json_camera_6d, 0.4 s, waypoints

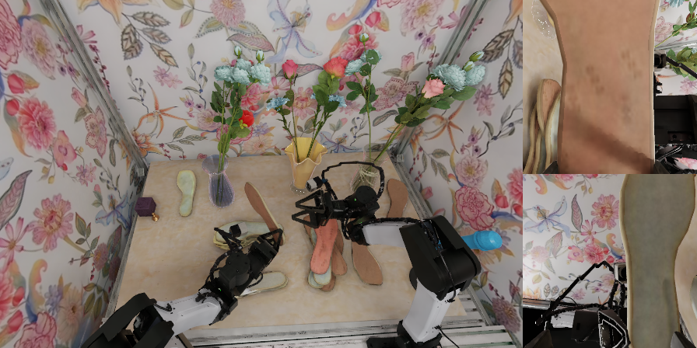R 109 109 777, -100 3 -6, -3 58 81, 77. L 43 186 773, 62 -53 58, 22 -59 -77, 56. Camera 883, -2 -65 -76
{"right": {"position": [0.109, 0.109, 0.777], "rotation": [-0.058, -0.812, 0.581, -0.031, 0.584, 0.811], "gripper": 0.077}, "left": {"position": [0.043, 0.186, 0.773], "rotation": [-0.753, -0.609, 0.249, 0.222, -0.592, -0.775], "gripper": 0.056}}

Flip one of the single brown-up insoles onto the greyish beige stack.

{"right": {"position": [0.108, 0.109, 0.777], "rotation": [-0.058, -0.811, 0.583, -0.031, 0.585, 0.811], "gripper": 0.077}, "left": {"position": [0.044, 0.162, 0.742], "rotation": [-0.780, -0.556, 0.289, 0.071, -0.537, -0.841], "gripper": 0.041}}
